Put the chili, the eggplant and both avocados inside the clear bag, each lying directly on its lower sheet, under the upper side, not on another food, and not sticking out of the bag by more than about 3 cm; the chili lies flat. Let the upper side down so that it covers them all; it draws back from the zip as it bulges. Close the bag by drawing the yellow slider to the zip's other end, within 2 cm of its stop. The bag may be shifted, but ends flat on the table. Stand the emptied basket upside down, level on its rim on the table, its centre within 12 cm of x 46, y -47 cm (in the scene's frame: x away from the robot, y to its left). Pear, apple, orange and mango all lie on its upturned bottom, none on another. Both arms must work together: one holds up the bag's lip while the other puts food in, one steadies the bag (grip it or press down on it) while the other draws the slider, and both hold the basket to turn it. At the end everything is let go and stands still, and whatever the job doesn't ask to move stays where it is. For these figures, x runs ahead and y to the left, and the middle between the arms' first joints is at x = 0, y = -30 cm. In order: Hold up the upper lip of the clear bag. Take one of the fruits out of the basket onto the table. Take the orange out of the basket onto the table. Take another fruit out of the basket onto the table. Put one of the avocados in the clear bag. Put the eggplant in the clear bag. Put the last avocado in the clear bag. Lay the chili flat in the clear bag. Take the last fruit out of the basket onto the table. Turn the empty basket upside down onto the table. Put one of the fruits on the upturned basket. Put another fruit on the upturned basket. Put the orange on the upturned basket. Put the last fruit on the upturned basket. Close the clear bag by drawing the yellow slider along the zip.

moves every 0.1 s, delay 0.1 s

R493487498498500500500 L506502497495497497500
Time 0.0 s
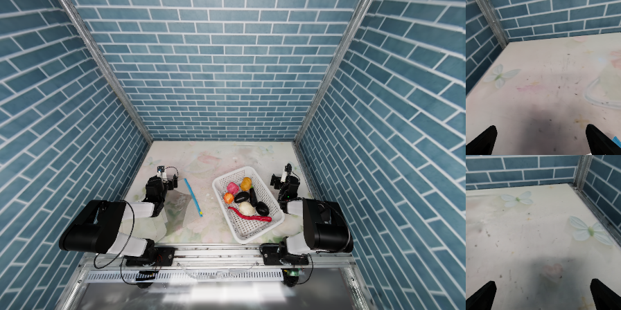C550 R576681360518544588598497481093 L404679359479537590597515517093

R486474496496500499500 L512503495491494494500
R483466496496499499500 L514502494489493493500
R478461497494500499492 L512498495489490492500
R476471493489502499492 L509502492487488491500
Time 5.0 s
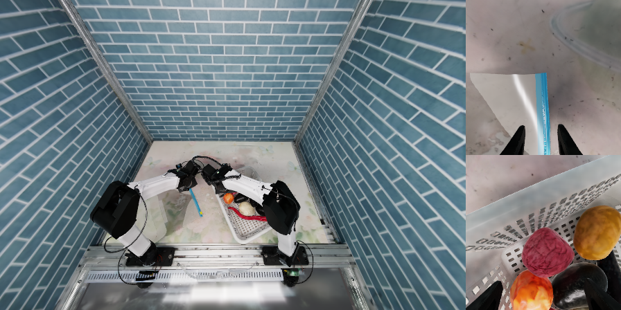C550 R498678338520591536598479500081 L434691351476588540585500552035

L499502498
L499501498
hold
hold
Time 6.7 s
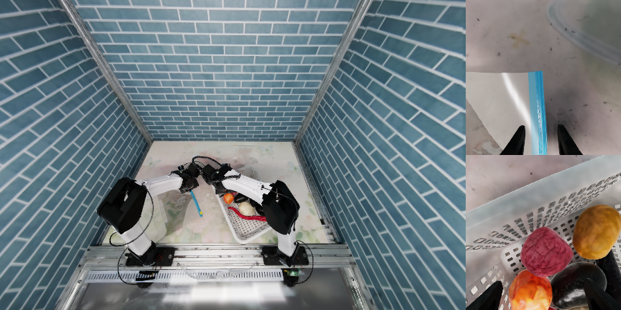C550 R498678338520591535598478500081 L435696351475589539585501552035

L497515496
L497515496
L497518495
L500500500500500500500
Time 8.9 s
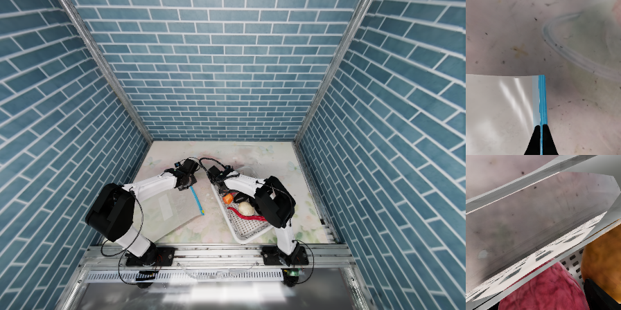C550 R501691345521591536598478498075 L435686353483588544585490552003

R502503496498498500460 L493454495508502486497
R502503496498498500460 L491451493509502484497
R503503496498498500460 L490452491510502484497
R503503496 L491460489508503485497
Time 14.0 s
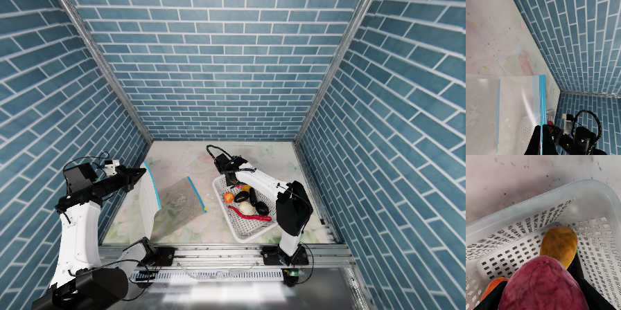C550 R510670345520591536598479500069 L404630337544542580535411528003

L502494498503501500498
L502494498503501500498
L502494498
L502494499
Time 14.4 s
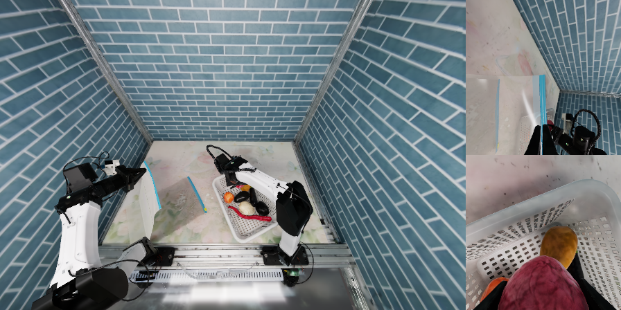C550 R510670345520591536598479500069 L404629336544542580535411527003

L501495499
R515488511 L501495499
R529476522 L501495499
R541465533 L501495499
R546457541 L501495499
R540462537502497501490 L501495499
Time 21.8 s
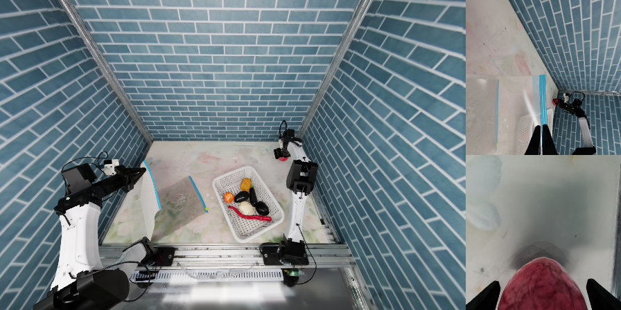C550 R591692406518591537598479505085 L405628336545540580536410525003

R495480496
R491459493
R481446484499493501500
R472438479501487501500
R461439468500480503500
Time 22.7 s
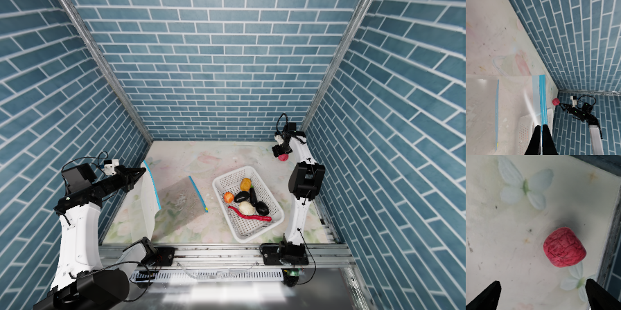C550 R577670394504593538594483531081 L405628336545540580535410525003

R456469462499475505500
R464475467499479504500
R464479467499480504500
R462481467500479504500
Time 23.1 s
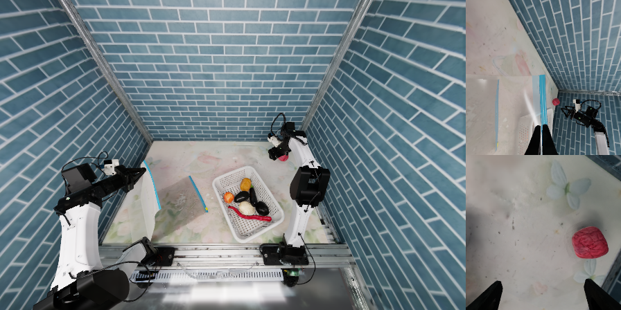C550 R567665387494593536586487549081 L405628336545540580535410525003

R464484467499481504500
R462484466500480504500
R462484465501480504500
R464487466501481504500
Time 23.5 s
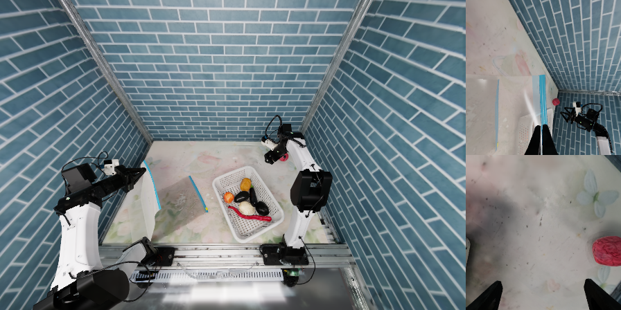C550 R558664379485594532576490564081 L405628336545540580535410525003

R463486467501481505500
R462486467501480505500
R465488468501482505500
R463489466500481505500
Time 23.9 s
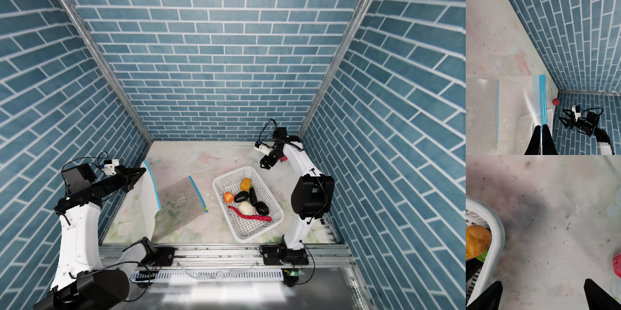C550 R546663369476593527562493578081 L405628336545540580535410525003

R462489464500481505500
R465489466500482505500
R464490463500481505500
R464490462499480505500
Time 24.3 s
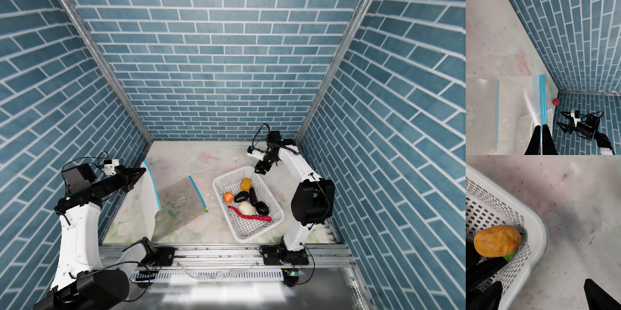C550 R537662362469592523549495587081 L405628336545540580535410525003

R467491463499482505500
R465493462498481505500
R465497460498481505500
R469498463498482505500
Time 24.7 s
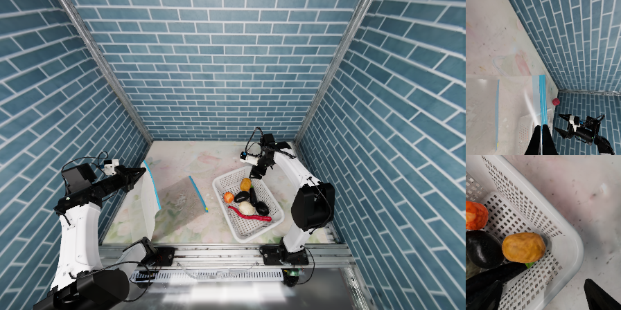C550 R527662354463592517533496594081 L405628336545540580535410525003

R469502463498482505500
R469504465499481506500
R472505467499483505500
R471507467499482506500
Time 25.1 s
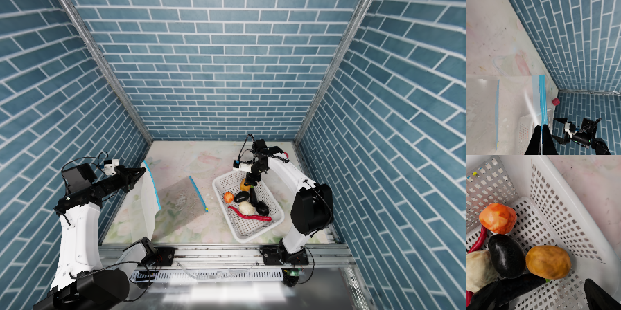C550 R518666345459591507515499599081 L405628336545540580536410525003

R472508470499482506500
R473509471499483506500
R480504478500487505500
R484505481499490504500
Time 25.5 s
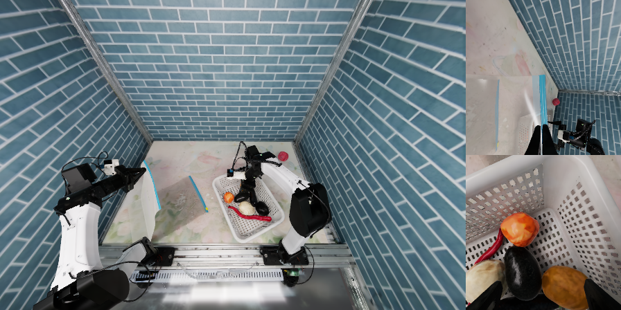C550 R510671338456590500498500600081 L405628336545540580536410525003

R486506483499492504500
R486507483498493504500
R487507483497493503500
R489505485497494503500
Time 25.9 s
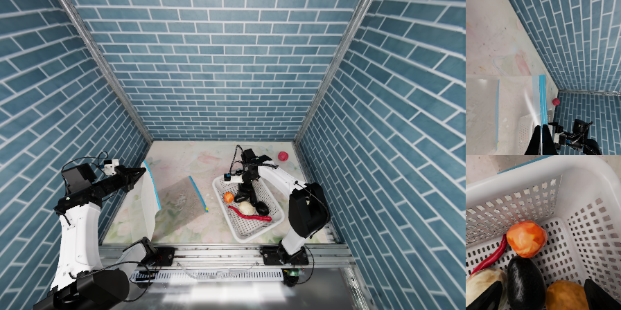C550 R506674335454589498491498600081 L405628336545540580536410525003

R491506486497495502500
R492508485496495502500
R492509484495496501500
R492509484495496501500
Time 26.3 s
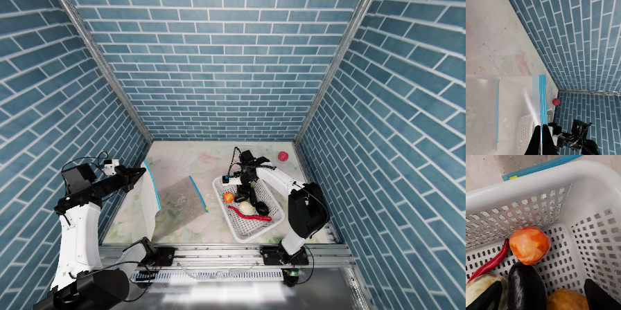C550 R504675334453588497487496599081 L405628336545540580536410525003

R493508485495496501500
R496506487495497501500
R497504488495498501500
R498503488495498501500
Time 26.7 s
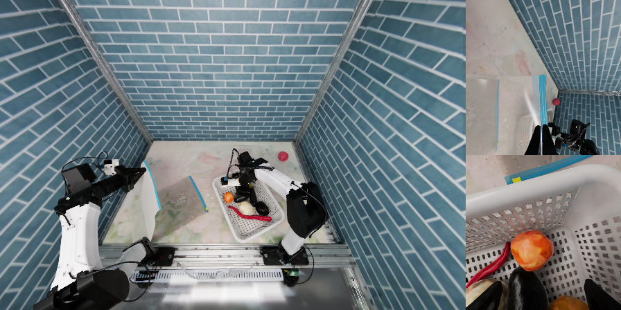C550 R503676333453588496485496599081 L405628336545540580536410525003

R498503488495498501500
R499503487495498501500
R499503487494499500500
R499503487494499500500
R499503488495499500500
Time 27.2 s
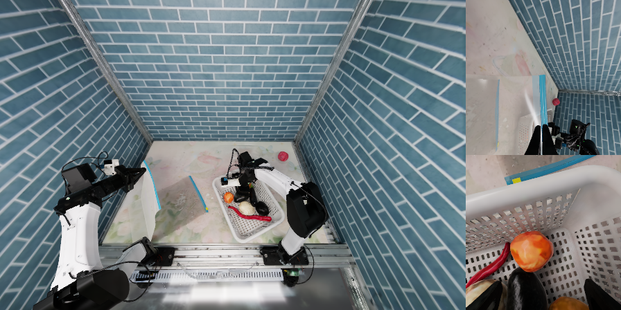C550 R502676333452588496485496599081 L405628336545540580536410525003

R498503488495499501500
R499503488495499501500
R499503488494499500500
R499502488494499500500
R499501488495499500500
R498501489495499501500
R498501489495499501500
R498501489495499501500
R498501489495499501500
R498501489495499500500
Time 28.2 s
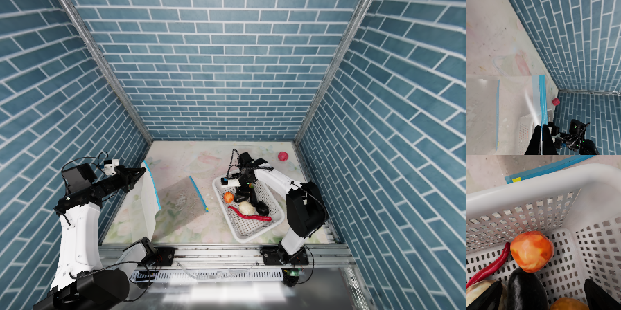C550 R502677333452588496485496599081 L405628336545540580536410525003

R499501490496499500500
R499501490496499500500
R500501491496499500500
R500501491496499500500
R500501491496499500500
R500501491496499500500
R500501491496499500500
R500501492496499500500
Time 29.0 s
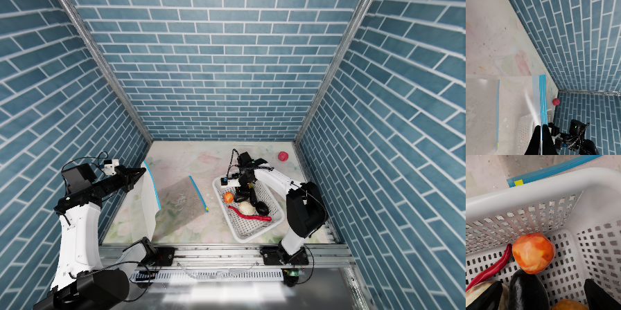C550 R502676332452587495484497599081 L405628336545540580536410525003

R500501493497499500500
R500501495
R500502497
R500502498
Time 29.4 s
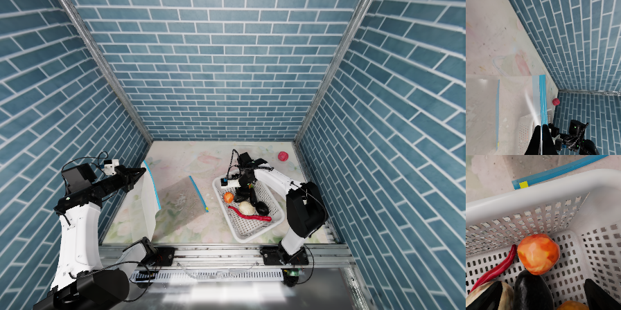C550 R502676331451587493484499599081 L405628336545540580536410525003

R500502498
R495514494
R491527490
R484538490
R479540496
R480531505502503501500
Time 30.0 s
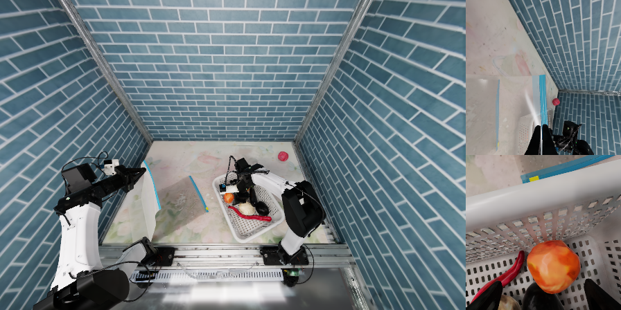C550 R498686326453587488480502598081 L405628336545540580536410525003

R484523507503504501500
R491513507502504500500
R495505507503504500500
R497502508503503500500
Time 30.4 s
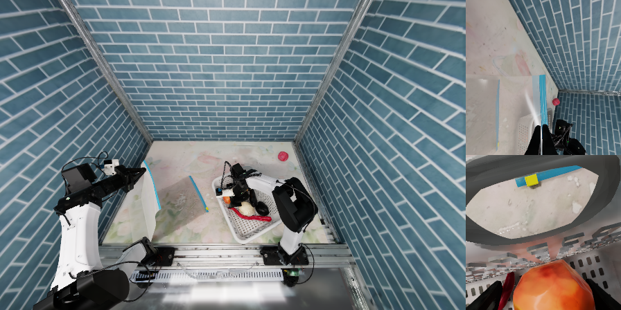C550 R495692326452587489481502598081 L405628336545540580536410525003

R499501506502503499500
R500502505501503499460
R501502504501503498460
R501502503501502498460
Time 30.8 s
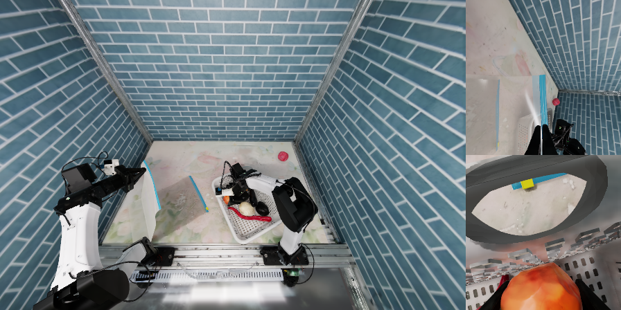C550 R494692327451587490481501598061 L405628336545540580536410525003

R501502503501502498460
R501502503501502498460
R501502503501502498460
R503481514501503498490
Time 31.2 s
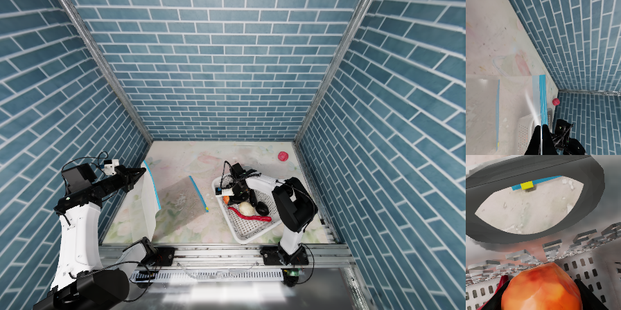C550 R494692327451586490481500598060 L405628336545540580536410525003

R505460525501503498490
R511446535501509499490
R520444538502515499490
R531453530499521497490
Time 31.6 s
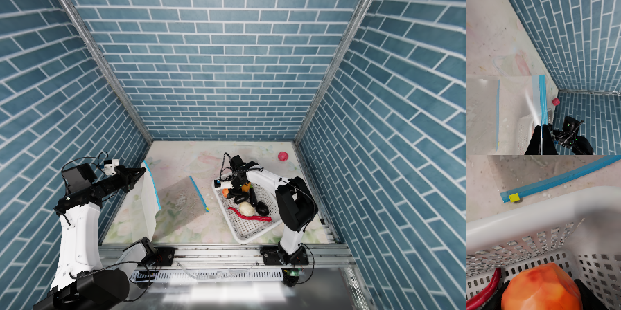C550 R494681334449586494485498599060 L405628336545540580536410525003

R535455525498525497490
R535448528500528498490
R535443532502529499490
R535449533503529499490
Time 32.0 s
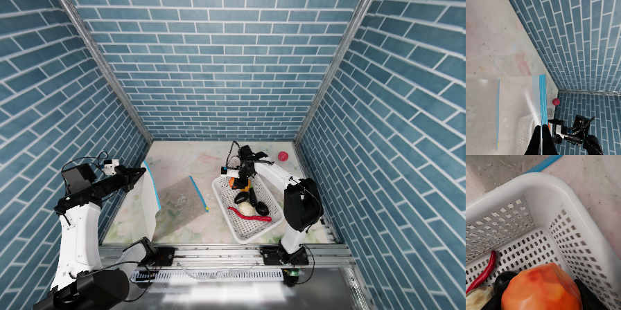C550 R504668344451587503511503599060 L405628336545540580536410525003

R535457532503528498490
R529468524502523498490
R530473526502523498490
R532476530503524499490
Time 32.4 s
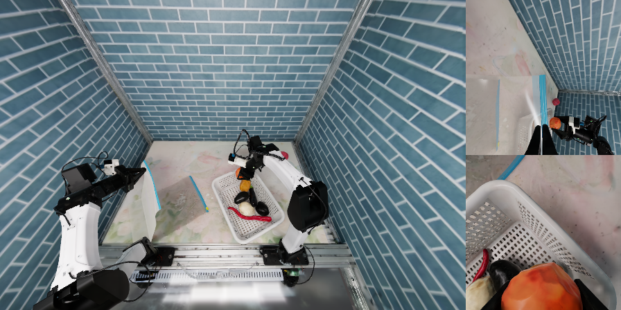C550 R512661351453588512531504595060 L405628336545540580536410525003

R530478529504521499490
R533482533505522499490
R534486536504522498490
R531489535504521498490
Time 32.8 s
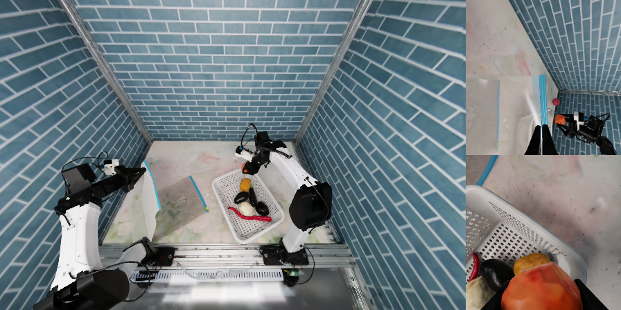C550 R521657358457588521551504586060 L405628336545540580536410525003

R533492539504522498490
R535495539504523498490
R532494537505521498490
R534496540506523498490
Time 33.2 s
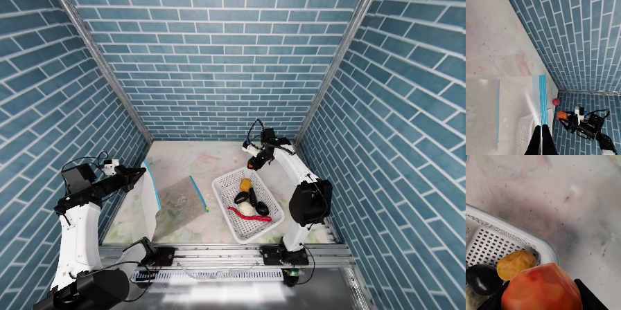C550 R529658365462589527565505576060 L405628336545540580536410525003

R534499541506524498490
R530498539506521499490
R532503540506522498490
R534505541507524498490
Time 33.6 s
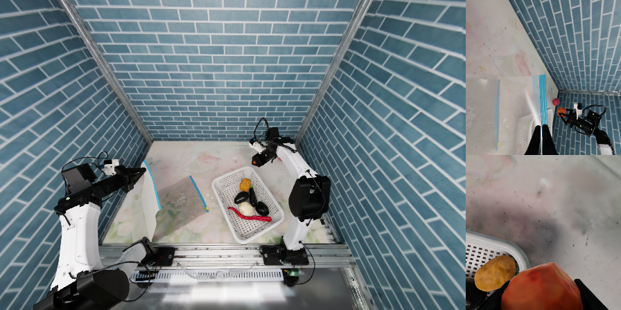C550 R537662373469590532578505562060 L405628336545540580536410525003

R531504538508522498490
R532507540508523498490
R534510540507524498490
R532511537506522498490
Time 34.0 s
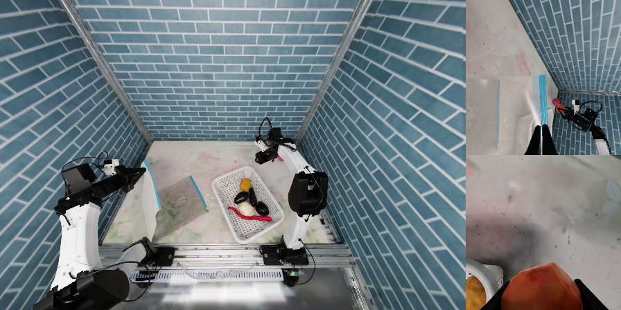C550 R544667380476590538588504547060 L405628336545540580536410525003

R534513538506523497490
R535511540507524497490
R533505539508523497490
R535505541509524497490
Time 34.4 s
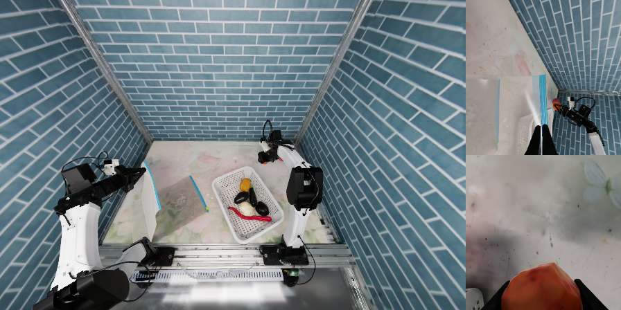C550 R551676387484591538596504529060 L405628336545540580536410525003

R536504541509525497490
R535502540509523497490
R530505535509519497490
R525505528509515497490
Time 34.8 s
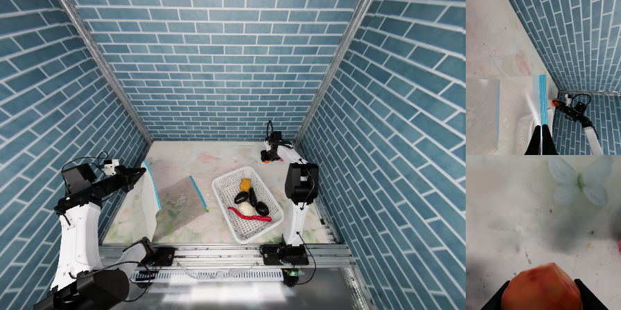C550 R559684394494591541600503509060 L405628336545540580536410525003

R520504524509512497490
R518503522508510497490
R517503518507509497490
R516504515506507497490
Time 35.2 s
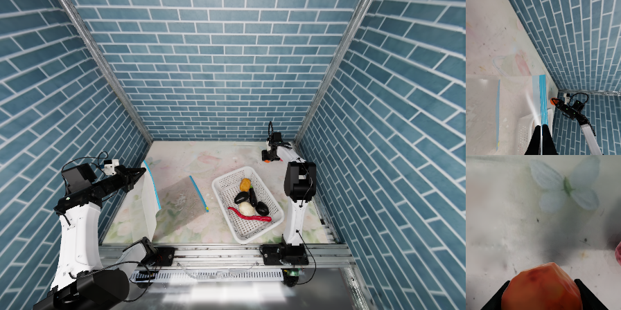C550 R560687397496590543600503503060 L405628336545540580536410525003

R515503513506506497490
R513503512505505497490
R513505510505505497490
R513506510505505497490
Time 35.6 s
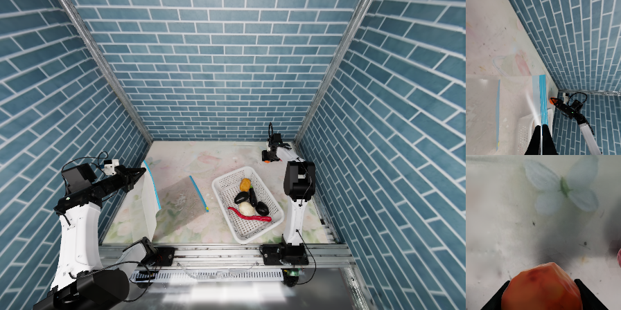C550 R561689399497590544600503502060 L405628336545540580536410525003

R512505509505505497490
R512501510505505497490
R512498510505505497490
R512496510505504497490
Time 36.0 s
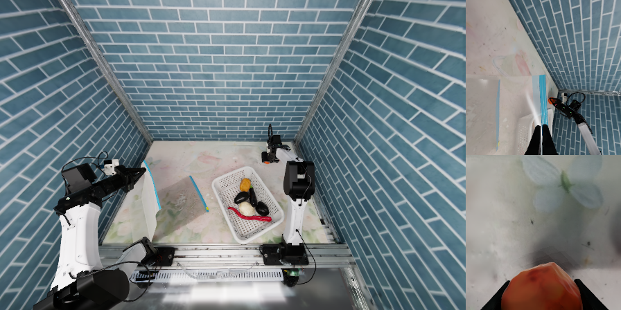C550 R561692398497590544600503501060 L405628336545540580536410525003

R512496510504504497490
R512497509504504497490
R512497509504504497490
R512495509505504497490
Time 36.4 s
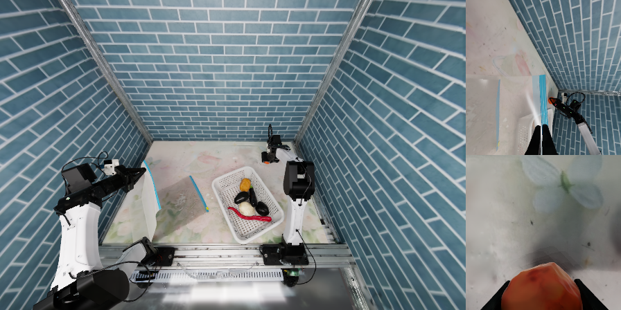C550 R561692399497590544600503501060 L405628336545540580536410525003

R512495509505504497490
R512495509505504497490
R512495509504504497490
R512495509504504497490
R511495508504504497490
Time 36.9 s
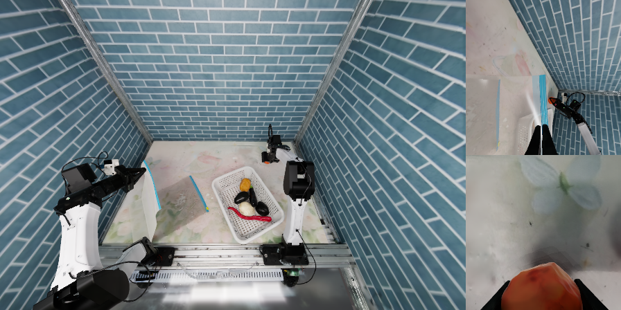C550 R562692399498589545600502500060 L405628336545540580536410525003

R509495508504503497490
R508495508504503498490
R508496507503503498490
R507496507503503498490
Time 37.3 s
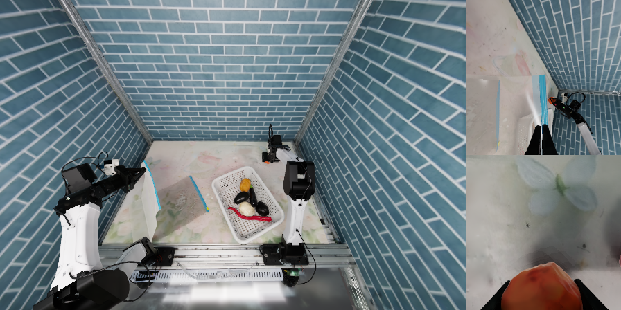C550 R562692399499589545600501500060 L405628336545540580536410525003

R508496507503503498490
R508496507503503498490
R507496507503503498490
R507496507503503498490
R507496507503503498490
R507496507503503498490
R507496507503503498490
R506496506503502499490
R505496506503502499490
R504496504
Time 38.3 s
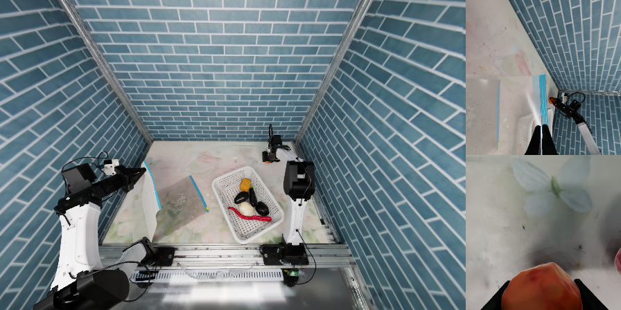C550 R563692400501589546600500498060 L405628336545540580536410525003

R502497503
R501497502
R501498502
R501498502
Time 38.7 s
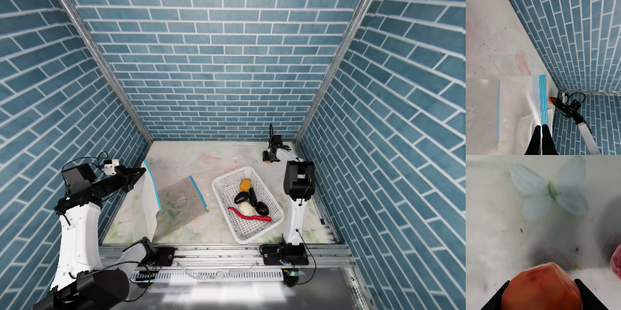C550 R564692401501588547600500497060 L405628336545540580536410525003

R501498501
R501502501
R501506501
R501506501500500500518
R501507499500500500518
R501505499499500500516
R501503499
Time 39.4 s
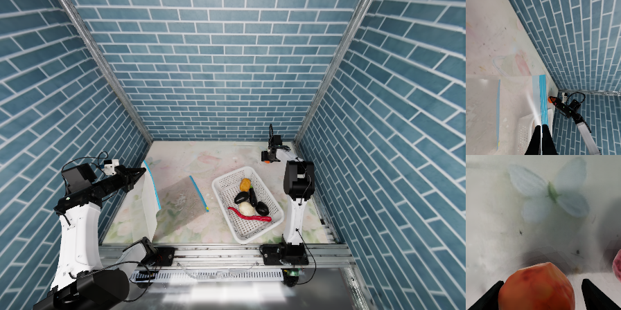C550 R564692401502588548600500497076 L405628336545540580536410525003

R501502499
R501502499
R499480494
R497459489
R491444476499493499500
